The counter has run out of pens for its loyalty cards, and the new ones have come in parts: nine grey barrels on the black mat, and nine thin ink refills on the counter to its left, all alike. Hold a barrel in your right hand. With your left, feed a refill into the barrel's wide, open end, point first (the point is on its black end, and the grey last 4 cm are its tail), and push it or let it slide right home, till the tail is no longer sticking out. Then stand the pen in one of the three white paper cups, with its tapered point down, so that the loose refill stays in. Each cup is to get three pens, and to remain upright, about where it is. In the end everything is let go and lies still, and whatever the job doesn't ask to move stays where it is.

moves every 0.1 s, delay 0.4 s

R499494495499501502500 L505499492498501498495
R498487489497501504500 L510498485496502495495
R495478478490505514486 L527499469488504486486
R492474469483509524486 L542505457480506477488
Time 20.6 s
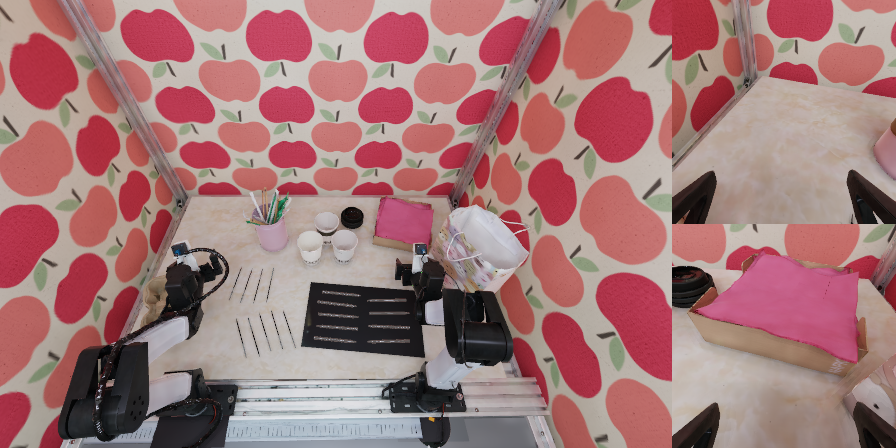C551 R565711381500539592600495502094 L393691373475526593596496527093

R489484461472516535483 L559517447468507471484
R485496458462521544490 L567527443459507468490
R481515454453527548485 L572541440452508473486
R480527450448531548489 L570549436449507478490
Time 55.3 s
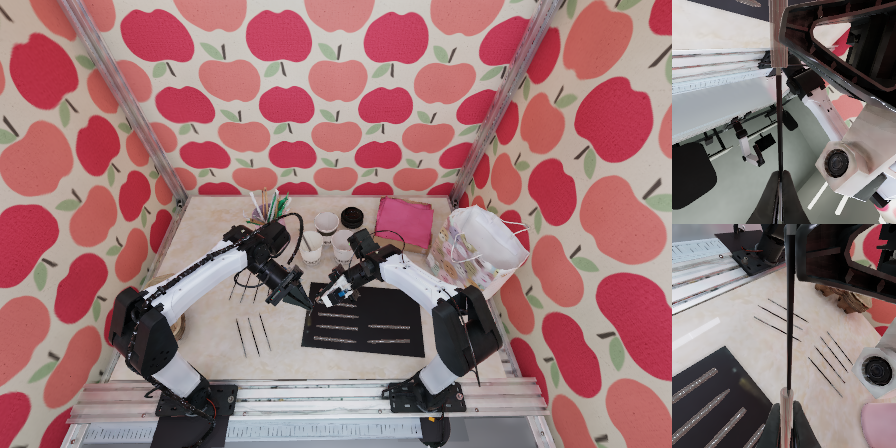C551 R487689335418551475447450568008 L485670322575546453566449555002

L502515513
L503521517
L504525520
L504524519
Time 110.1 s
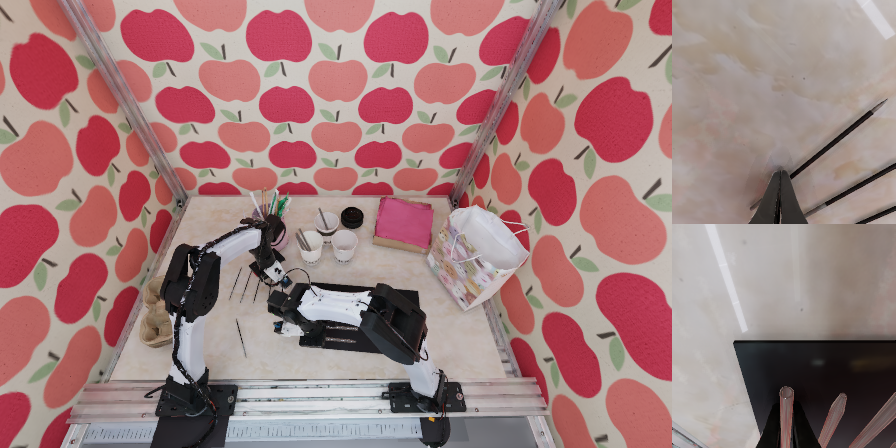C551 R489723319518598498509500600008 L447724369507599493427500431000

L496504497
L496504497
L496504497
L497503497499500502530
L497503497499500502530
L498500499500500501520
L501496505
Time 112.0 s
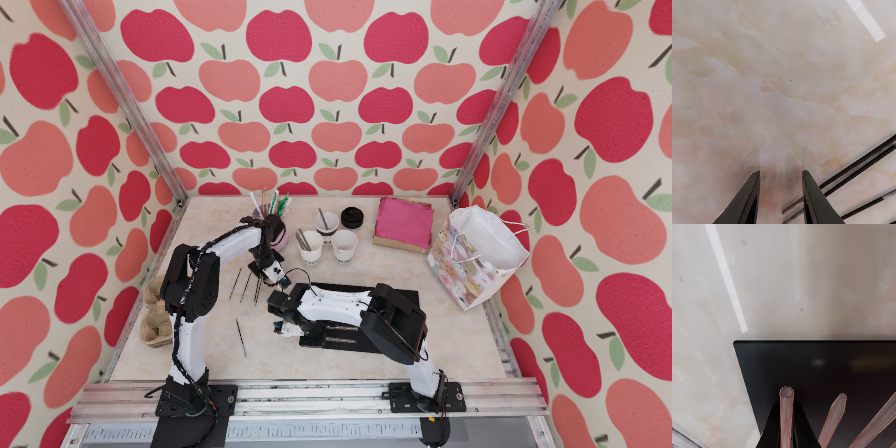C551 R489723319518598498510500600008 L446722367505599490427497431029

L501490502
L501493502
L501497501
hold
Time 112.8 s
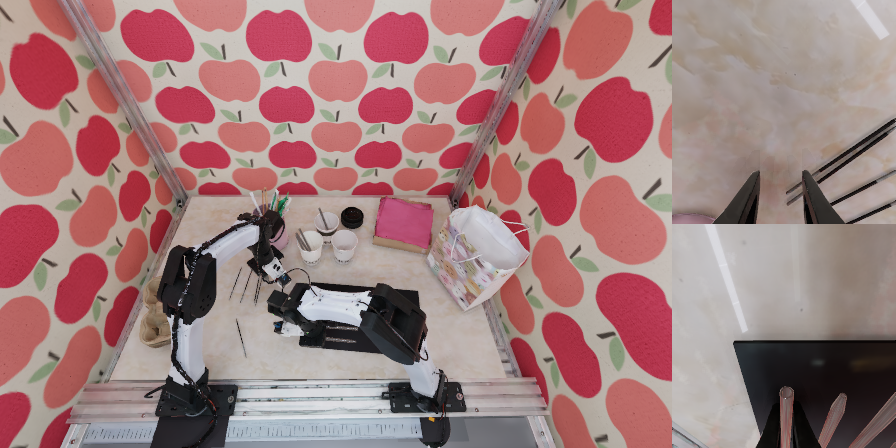C551 R489723319518598498510500600008 L446718368506600492427499431029

L494492498500470502500
L491489496500456503500
L483489492500443504500
L476492490500435504500
L469498490500430504496
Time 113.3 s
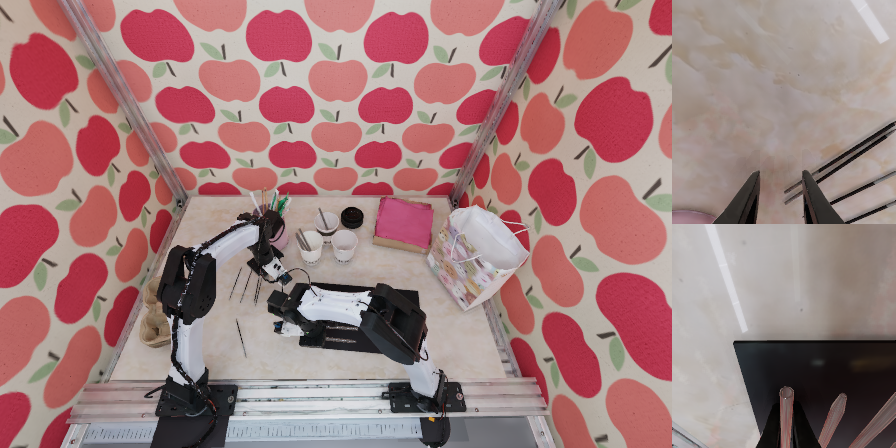C551 R489723319518598498510500600008 L446718368506600493432499426029

L468500493501428504500
L468504495502427503500
L469506496503427502500
L470509497504427502500
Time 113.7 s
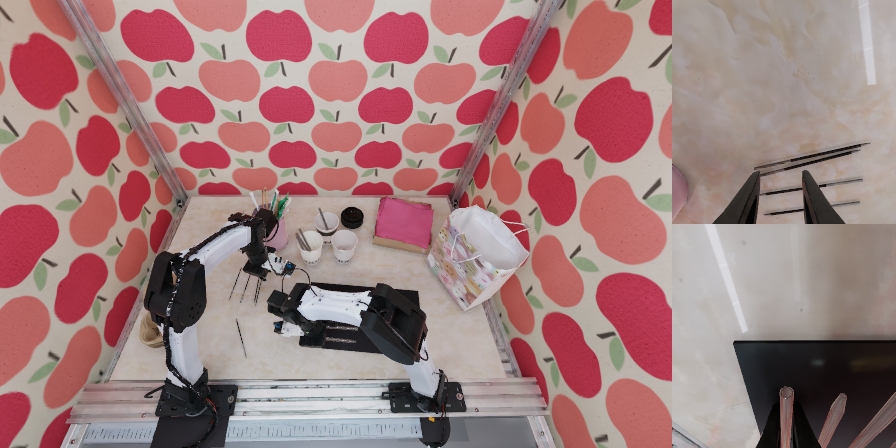C551 R489723319518598498510500600008 L443712365507600496477498403029

L471510500505427501500
L476513503505429500495
L479516504506432500495
L485516506505444500500
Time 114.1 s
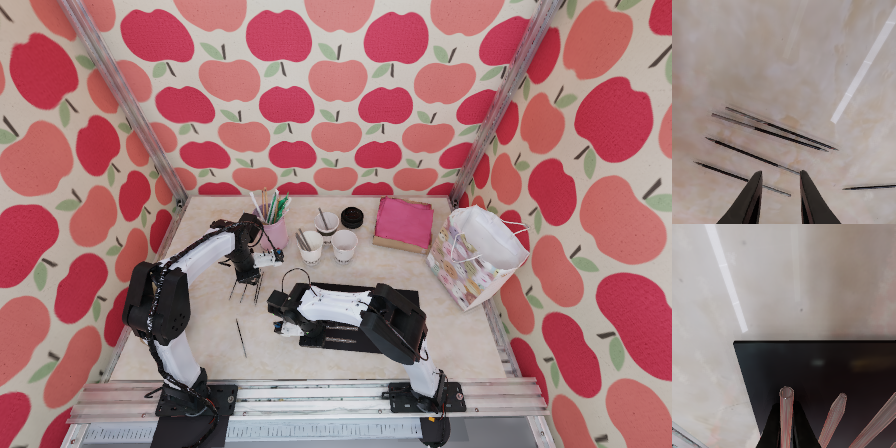C551 R489723319518598498510500600008 L433712361505600500544497410026

L488514507505456500500
L492509510505471500500
L493507509505483501500
L494505508504490502500
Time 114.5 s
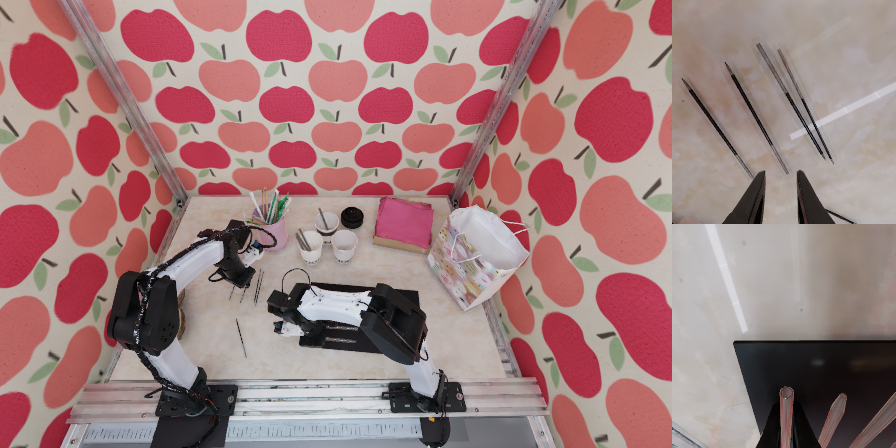C551 R489723319518598498510500600008 L427714358504600504590498456022

L494505506503494502500
L494505505503496502500
L494505504503497502500
L494505504502498502500
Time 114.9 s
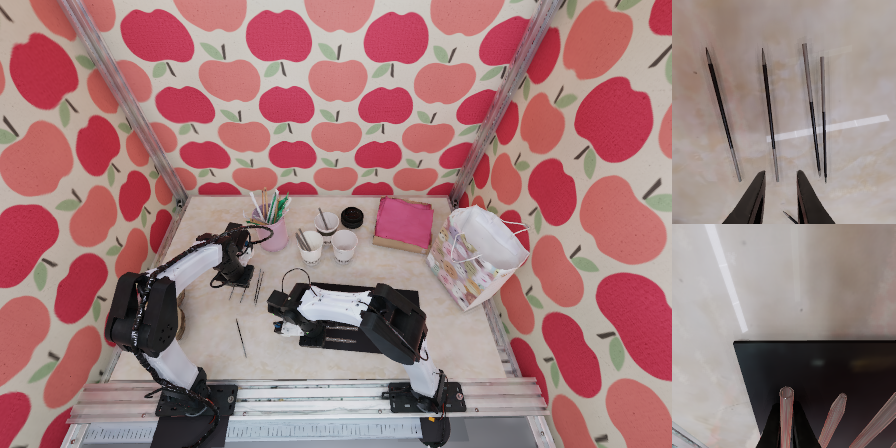C551 R489723319518598498510500600008 L426716359504600507598497483022

L496502503
L498501503
hold
hold
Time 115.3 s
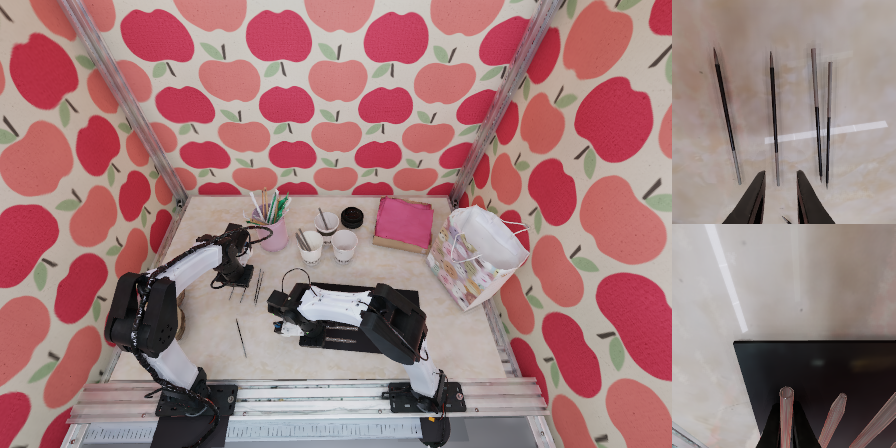C551 R489723319518598498510500600008 L425717359503600508599498486022

hold
L500501498
L500501498
L500501498
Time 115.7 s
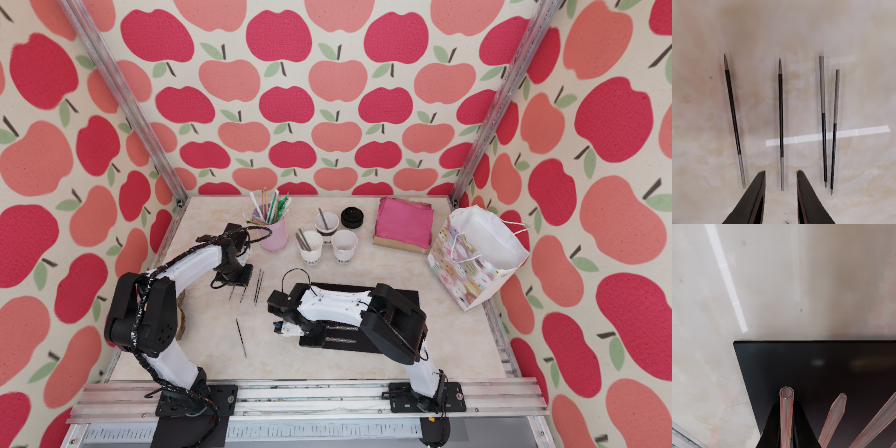C551 R489723319518598498510500600008 L424717361502599510599500487022

L500501498
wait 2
L500505499
L500508499499498500500
L501514500
L501518502
L502520503
L502521503
L502515504
L502511504
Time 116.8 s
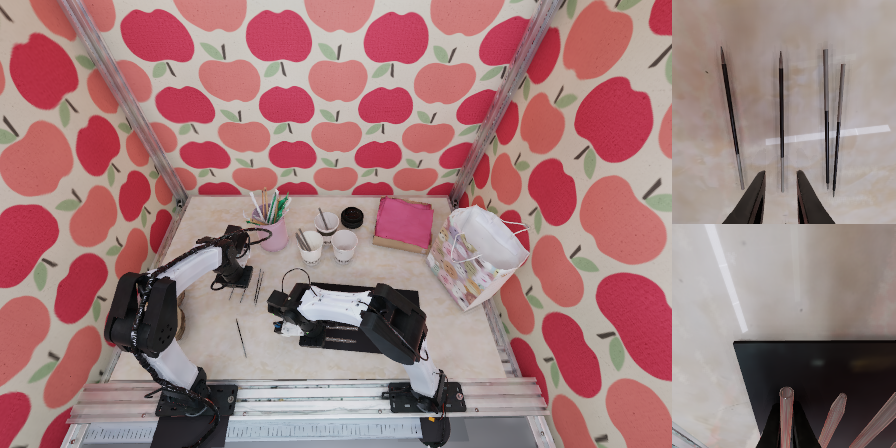C551 R489723319518598498510500600008 L424719360502600510599500488022

L502507504
L501507503
L501507502
L501506501
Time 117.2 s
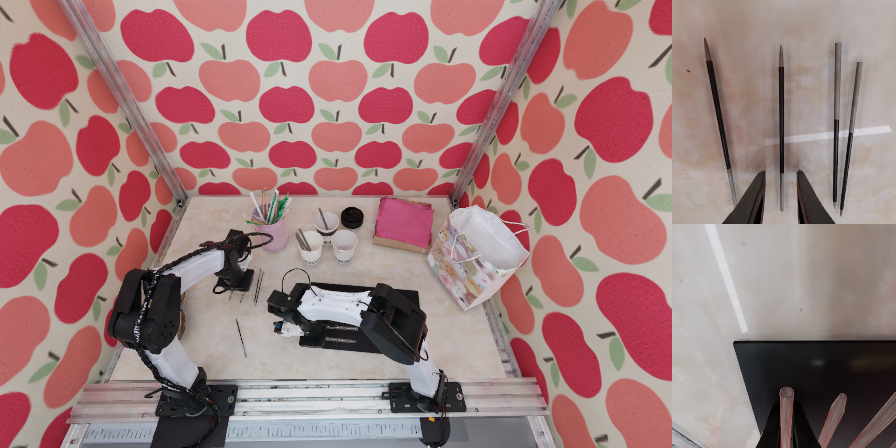C551 R489723319518598498510500600008 L424723359502600509599500488022

L501506501499499500495
L501506501499499500495
L501506500499499500490
L501504500500499500492
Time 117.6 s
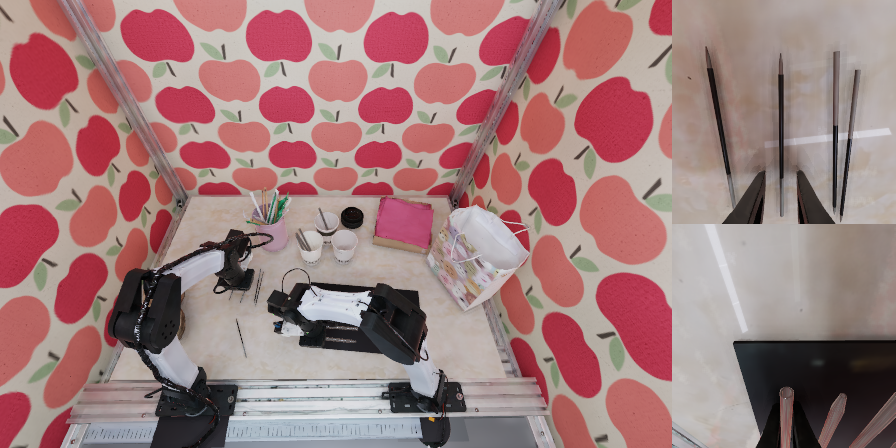C551 R489723319518598498510500600008 L424723360502599510599499488022

L502504500500500500487
L503504499499500499491
L505504498
L505504498
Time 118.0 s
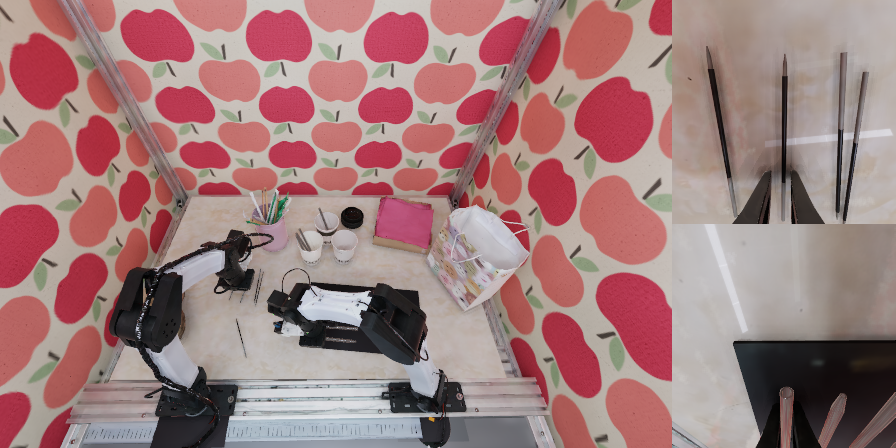C551 R489723319518598498510500600008 L424724360500599510599501489011

L505504498
L504504498
L503504499
L504504498
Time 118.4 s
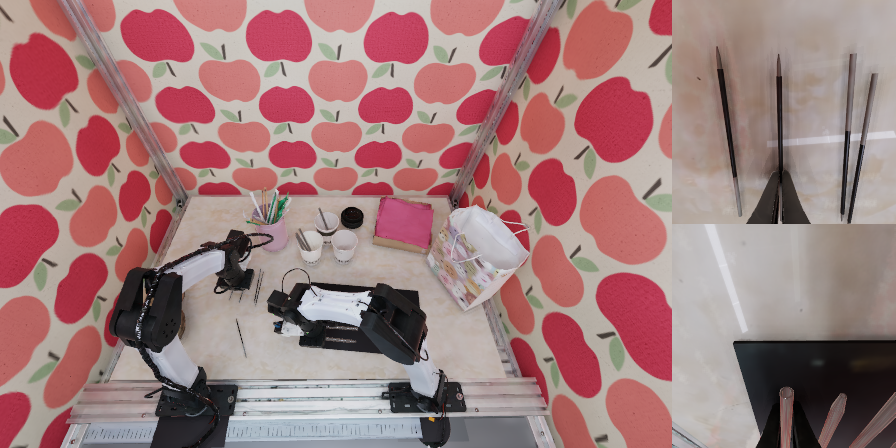C551 R489723319518598498510500600008 L423724360499599511599502490002

L504504498
L504504498
R499493501499499501494 L507495497499500497499
R499486501498499502494 L510485495498499495499
R499469503493495508494 L522465487496494487499
R498452504488491513494 L534445479495489479499
R499434510485486524494 L547427471492483472499
R499423513483481533494 L556418464490480466499
R502429514486475541494 L563422454483481465499
R501438514489472546494 L565428446478483465499
R498453515497469549494 L568431443474487467499
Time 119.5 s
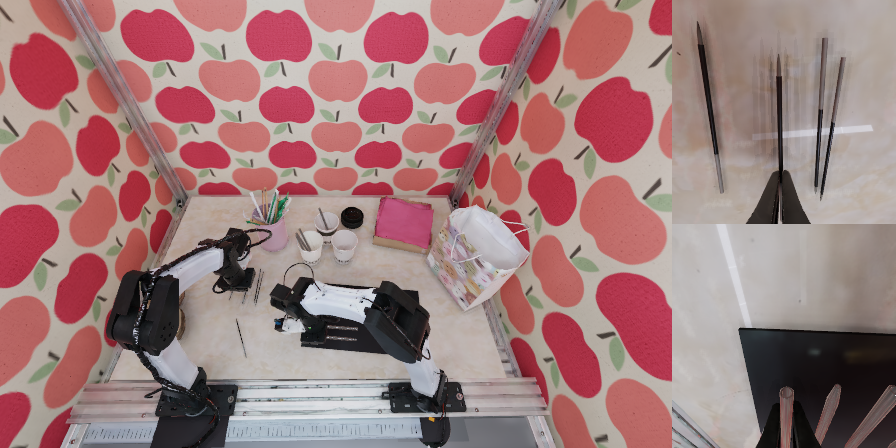C551 R489719320513599492507507600008 L428718357510599506600490498002

R495463515504467551494 L568430443472490468499
R491471516513466553494 L569429443468492469499
R486472519520467555494 L568429443464493469499
R483473517526468553494 L566432445461496472499
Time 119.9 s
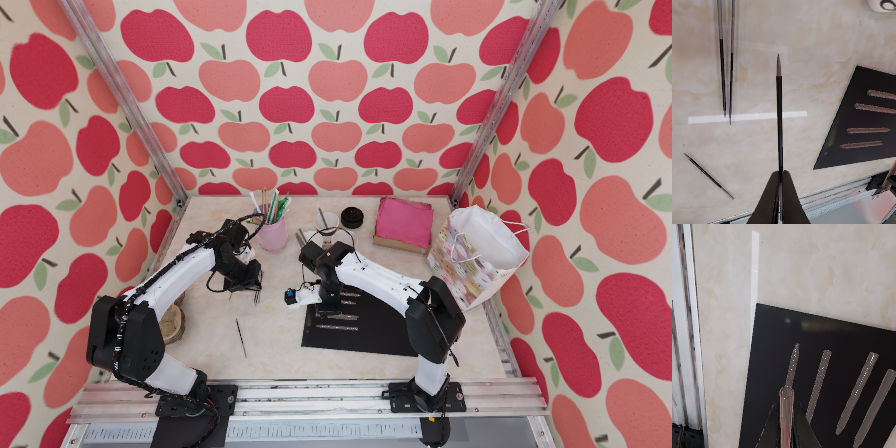C551 R491701329478595480487517598008 L446698347540592499590461517002

R480472516530469552494 L563434449459499475499
R479471509529473545494 L552449464466502481499
R480469504526478538494 L541466477472503486499
R483469500519484528494 L524480489481502491499
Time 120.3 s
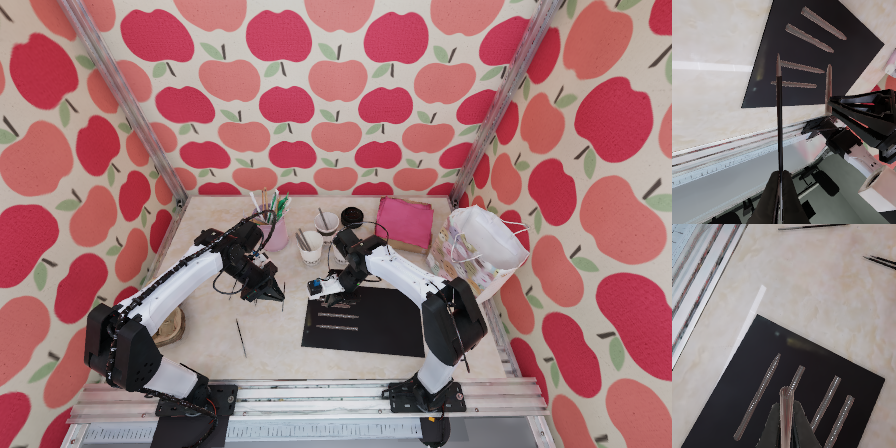C551 R494699336445580475459500591008 L467683332563574478576446537002

R487470498514489520494 L513485496489501493499
R492473498509494514494 L506483498495500493499
R495477497506496510494 L504482497498500494499
R497480496503497508494 L504482497499500494499
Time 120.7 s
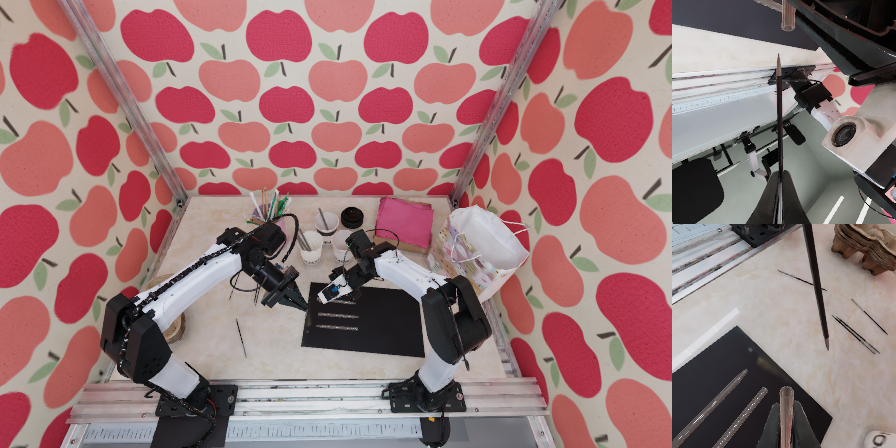C551 R490698339425561475446464576008 L482674322572554457569449552002

R497481497502497507494 L504482497499501494499
R497482497502498507494 L503483497499501494499
R497482497502498506494 L503483496499501494499
R498484497501498505494 L502485496499501496499
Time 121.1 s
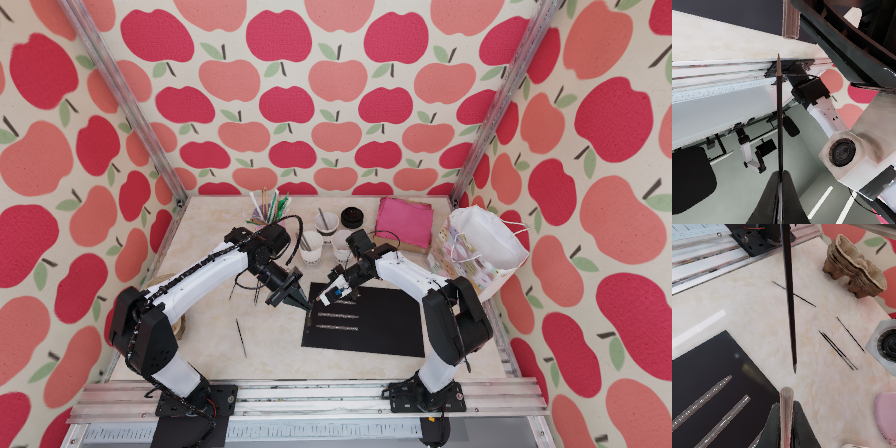C551 R488695339421557476445454570008 L484674322573551454568451555002

R499488498501499504494 L500489496
R499493500 L499492497
R500497501 L499497497
R500498502 L499498498
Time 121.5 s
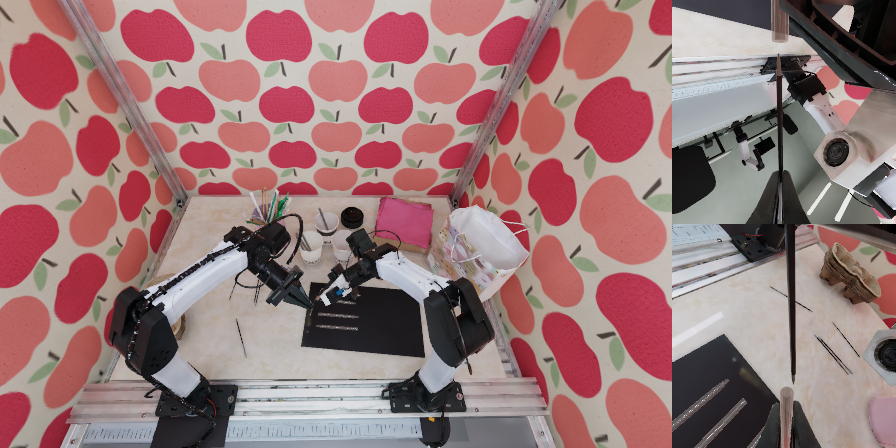C551 R487693338420554475446451568008 L485672322575548454567450555002

R500499502
R500499502
R500499502
R500499502
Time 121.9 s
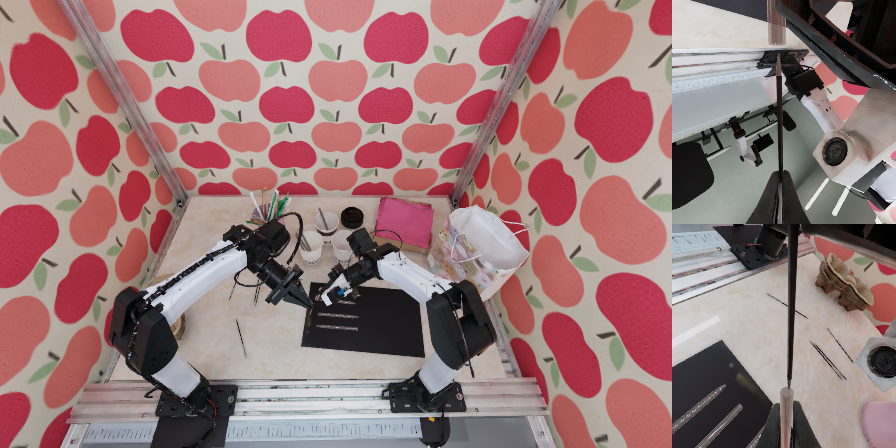C551 R487691338418552474447449568008 L485670322575546453566450556002

hold
hold
hold
hold
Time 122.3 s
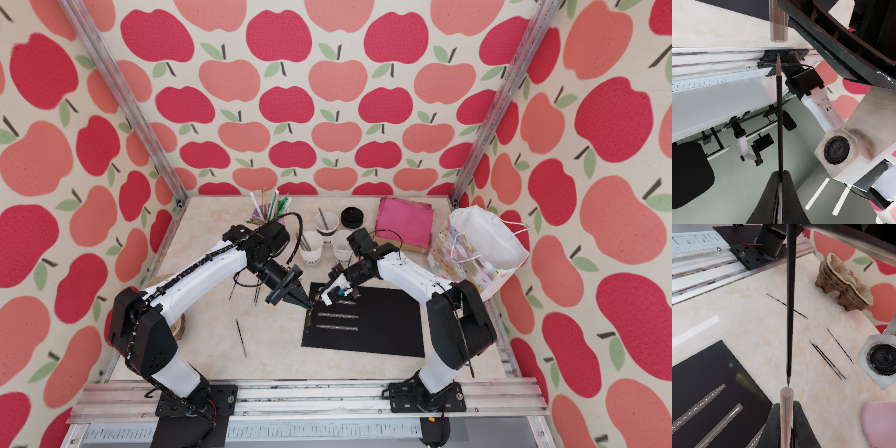C551 R487691338418552474447449568008 L485670322575546453566450556002

R500499498
R500496496
R499494494
R499493493
R499495493
R499498493
R499500494
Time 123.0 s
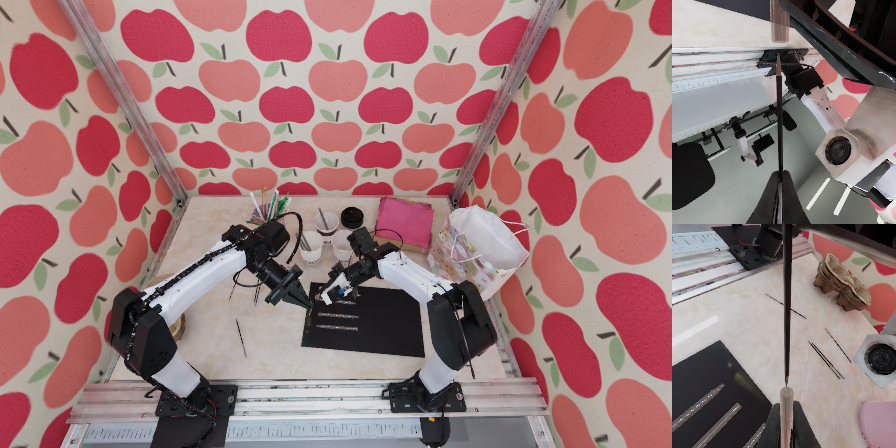C551 R487690338418551475447449568008 L485669322575546453566449555002

R499502495
R499503496
R499503496
R499503496
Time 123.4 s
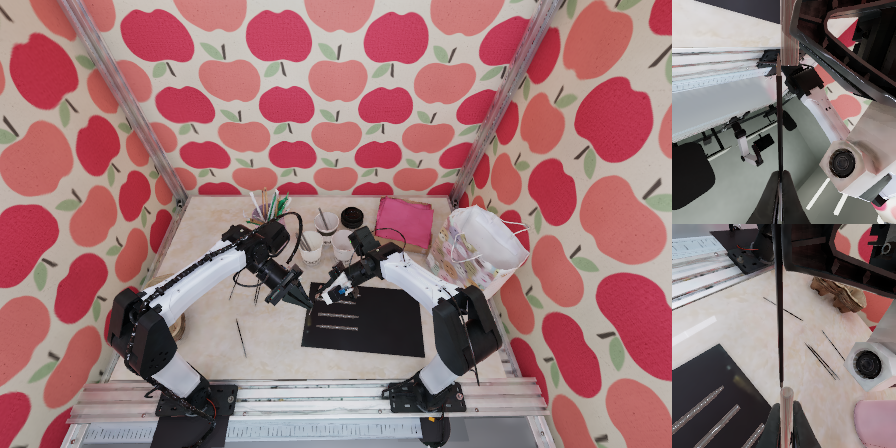C551 R487687337417551476448448568008 L485669322575546453566449555002

R499503496
R499502496
R499502497
R500502498
R500501498
R501501498
R501501498
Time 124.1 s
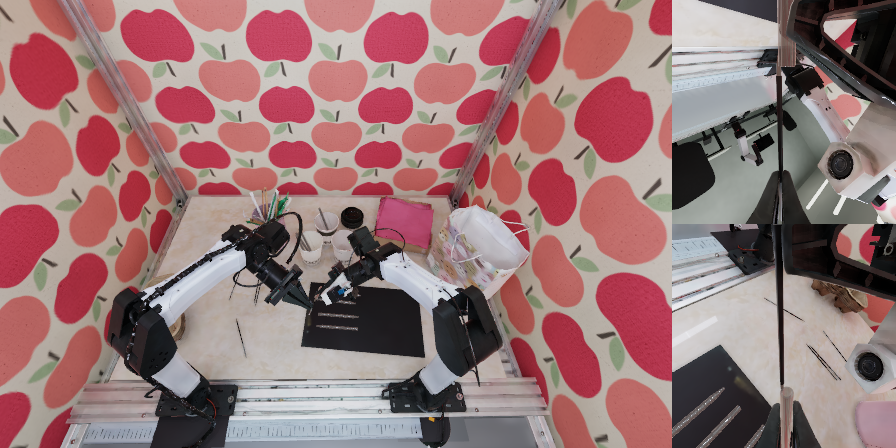C551 R487687337418552476448449568008 L485669321575546453566449555002

hold
hold
hold
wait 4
R499501499
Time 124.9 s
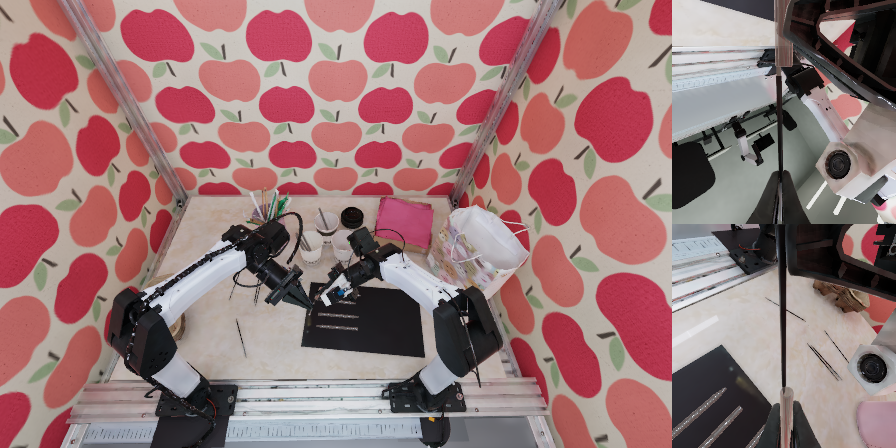C551 R487688336418552476447449568008 L485669321575546453566449555002

R498502498
R498501499
hold
hold
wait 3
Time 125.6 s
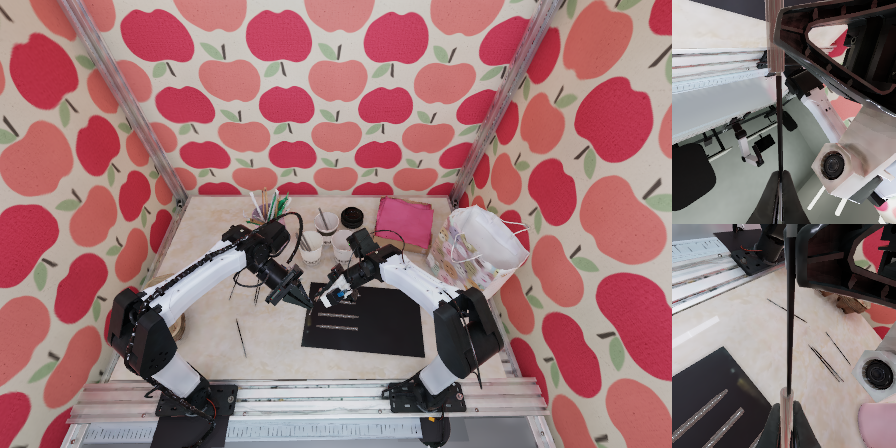C551 R487688335418552475447449568008 L485670322575547453566449555002

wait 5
R500500500
R500499499 L500501500
R500498498 L500503501
R500498498 L500505503
R500498498 L501510507
R500498498 L502515511
R500498499 L502521516
R500498499 L502523519
R500497500 L502521518
R500497500 L502518516
R500497500 L502514513501500498514
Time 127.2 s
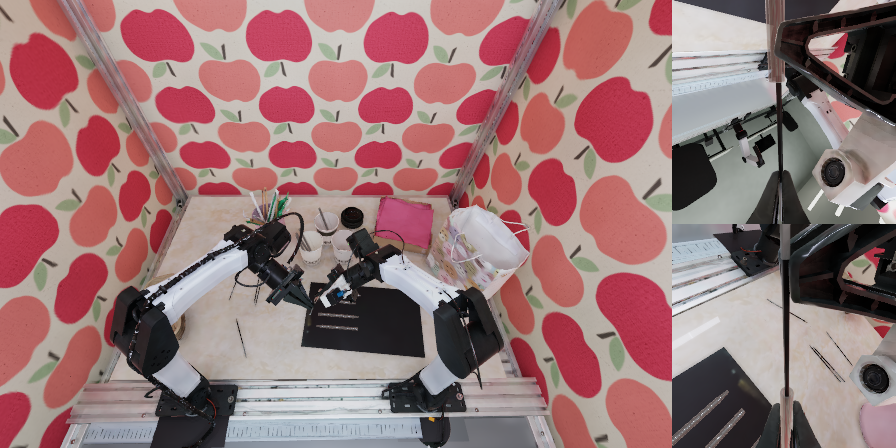C551 R487688335418552475447450568008 L485672323575547453567449555002

R500497501 L501511511501500499505
R500498501 L500507508501500499507
L500504506
L493500509500499500508
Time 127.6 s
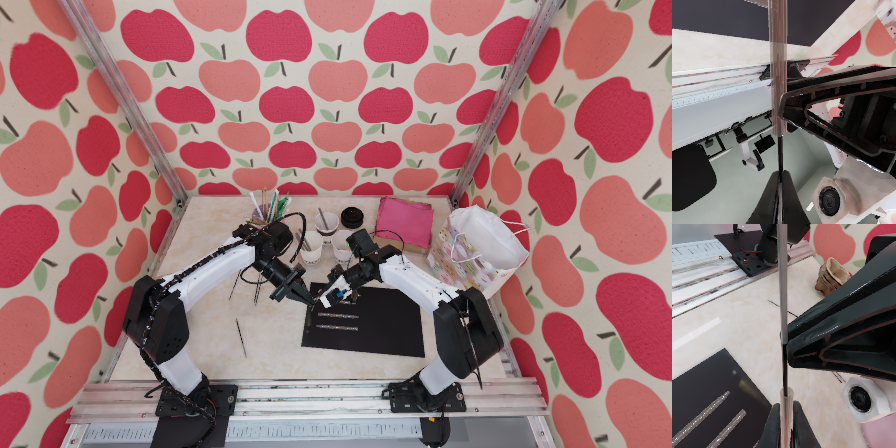C551 R487688335418552475447450568008 L486677327574547453567450555003

L487497513500498500500
R500498502 L469497514502495507506
R501496503500501499494 L454500511503493515505
R502486514497509497494 L438513499508492529500
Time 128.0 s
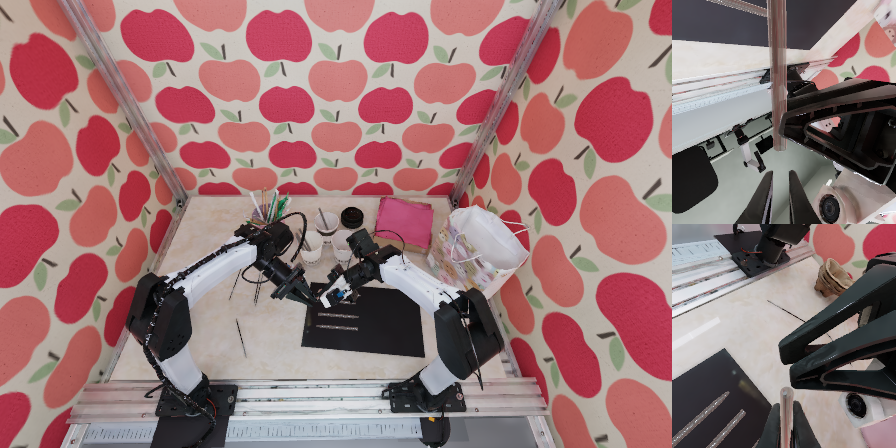C551 R487688335418552475447450568008 L486679328575547453566448554012

R504476525494517494494 L428521487513493539500
R505464547489530491494 L422536474517494546500
R508459565485540488494 L418552469517493551500
R508464580481547489494 L418567471519494552500
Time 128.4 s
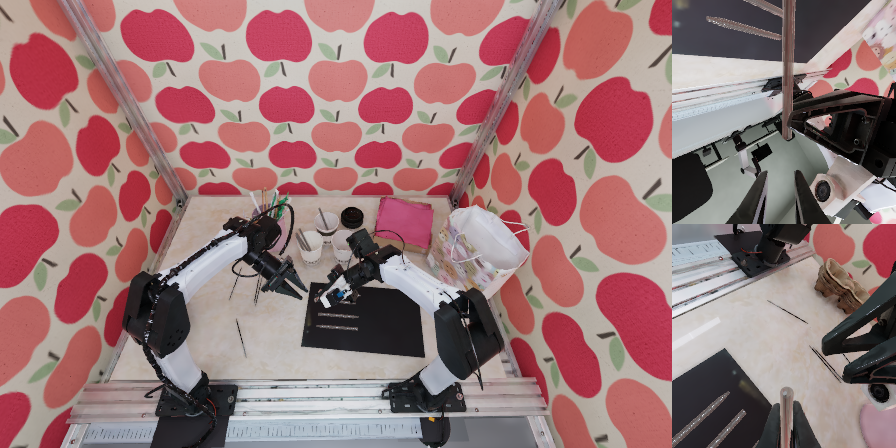C551 R487687335418552475447450569008 L477678334574553460566451557019

R507474588478550491494 L421572478524496552500
R505489593475552494494 L433573487527500546500
R504495598475554498494 L441571496530502541500
R504494596478554503494 L458557508526501529500
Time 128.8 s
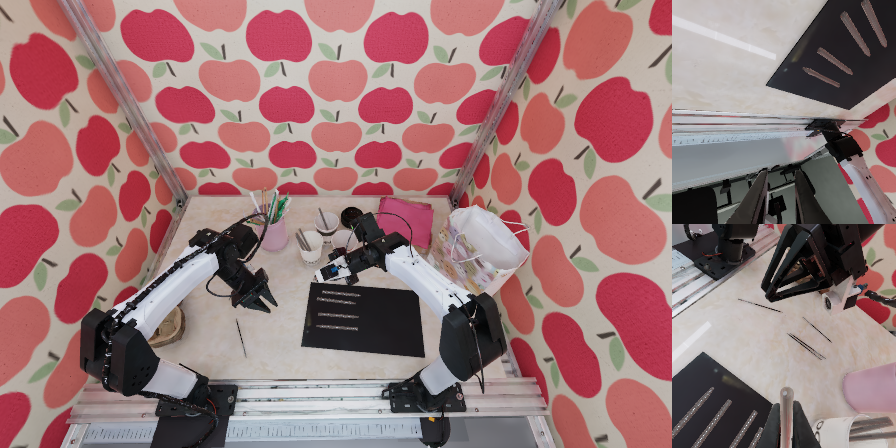C551 R487674347416554491465459584008 L456687325549584476579469553019

R504488594482554508494 L471543514521499520500
R505488578487545509494 L485522520516497511500
R505489564492536509494 L491511517512496507500
R506492545497524506494 L494504512508497504500
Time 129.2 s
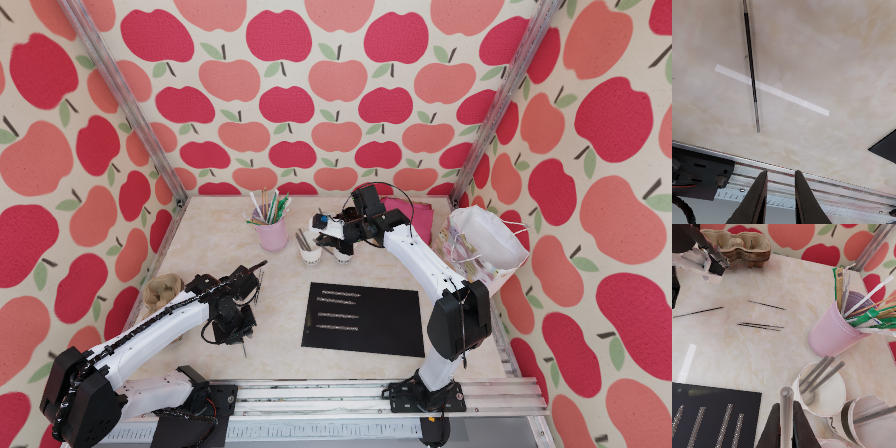C551 R486667371420558515506483598008 L437709313509599493589495545019

R506494533501516503494 L493504507505497504500
R505494526504511501494 L492504504503498504500
R504494524506508500494 L492504502502498504500
R504494523507506500494 L493503502502498504500
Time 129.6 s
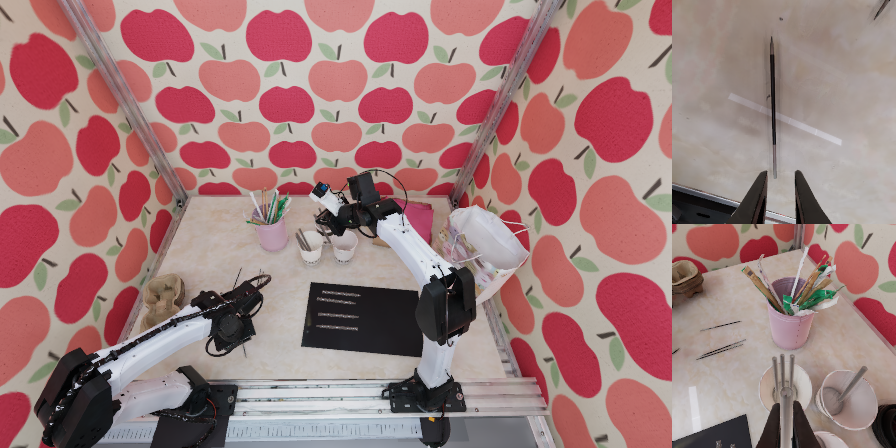C551 R486666388426558534543502590008 L433716316499600506590498544019

R503494522507505500494 L496502501501499502500
R503495519506504500494 L497501501
R502496512505503499494
R501497506503502499494
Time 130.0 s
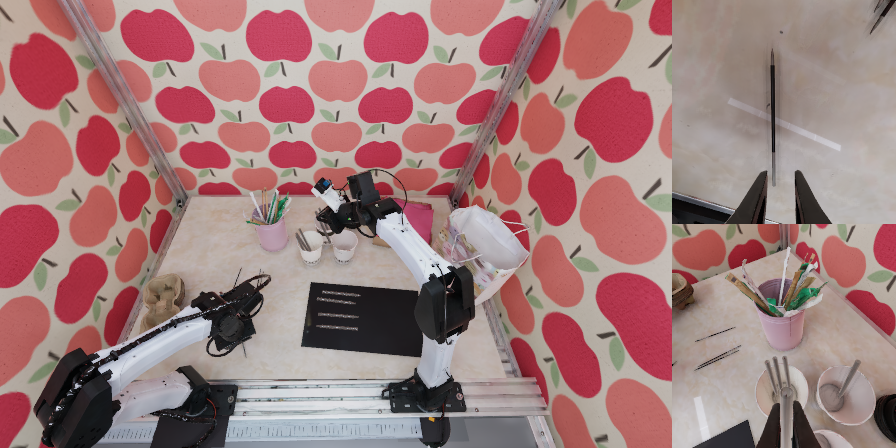C551 R487665390428558537550506587008 L432717317497600508589499545019

R500498502
hold
hold
R499500498
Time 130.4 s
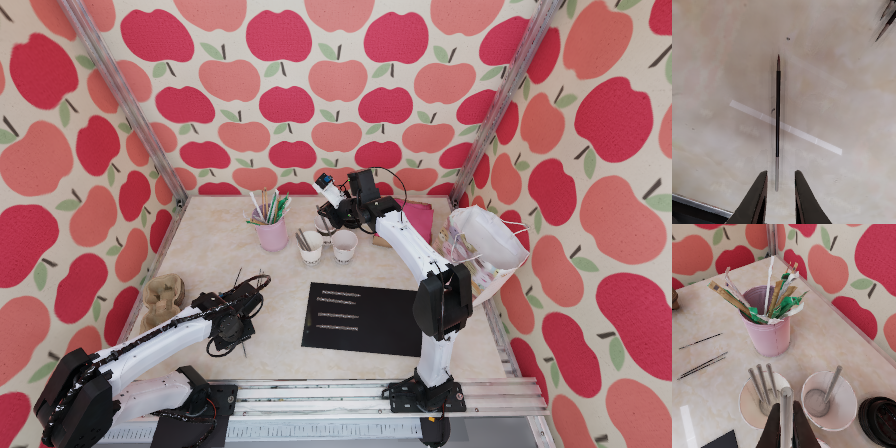C551 R487664395430556543553502585008 L431717318495599509589500546019

R499500498
R499500498
R499500498
hold
R500500511501499502494
R500499523503499505494
R499500538504499508494
R501502547505499510494
R500502541505498509494
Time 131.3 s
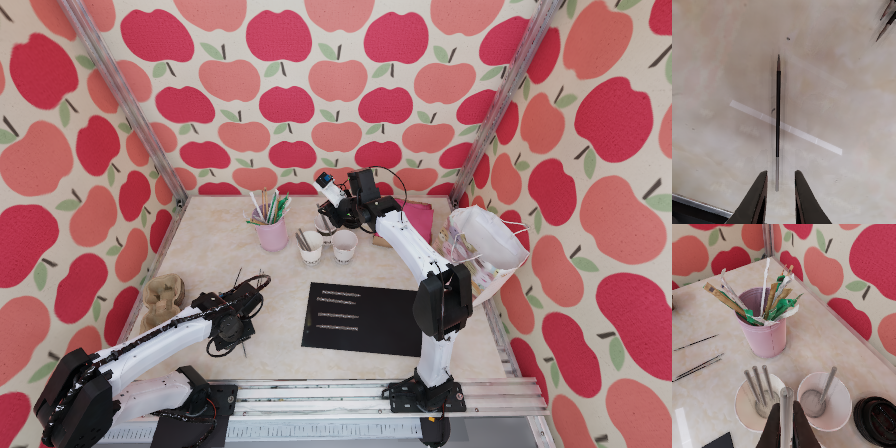C551 R488664396430556545554500584008 L431717318495599509589500546019

R498502529504498509494
R496507513503497507494
R495512504502497505494
R497528500501498504494
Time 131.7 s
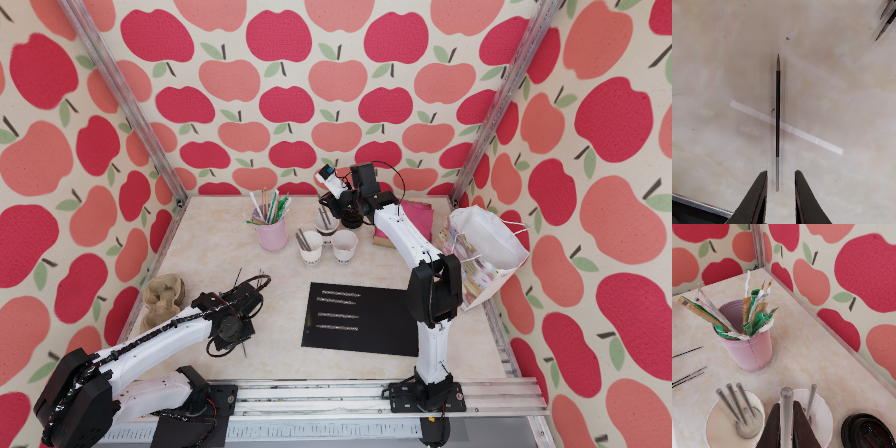C551 R488665408428550548555500583008 L431717318495599509589500545019

R499546498499498502494
R500554497
R499549499
R499542501501499503494
